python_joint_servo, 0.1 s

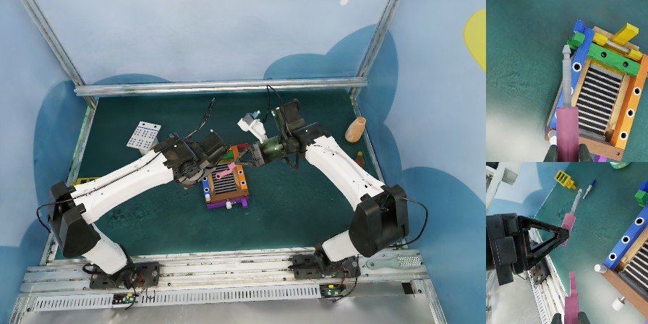R joints 24 81 68 -43 -52 3, 250 -51 250, 0 86 -51, 62 -40 -68, 10. L joints -54 91 83 -67 -26 -84, 253 78 202, 49 7 -87, 49 -84 21, 14. Camera -196 -40 946, 54 -3 -84, -5 -100 0
right.servo_j([0.420, 1.409, 1.192, -0.749, -0.908, 0.050])
right.gripper.move(0.010)
left.servo_j([-0.949, 1.581, 1.445, -1.175, -0.454, -1.471])
left.gripper.move(0.014)

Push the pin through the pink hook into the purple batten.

right.servo_j([0.432, 1.178, 0.986, -0.895, -0.848, -0.346])
right.gripper.move(0.000)
left.servo_j([-1.179, 1.568, 1.293, -1.050, -0.549, -1.670])
left.gripper.move(0.000)
